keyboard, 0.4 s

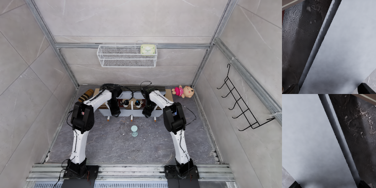R 67 837 520, 0 100 0, 41 0 91, 71. L -200 837 526, -1 100 -1, 39 -1 -92, 72. Camera 888, 0 76 65, 100 0 0

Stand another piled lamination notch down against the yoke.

R> a1 r24 s1 i3 x3 L> d1 r24 s1 i4 l1 x4
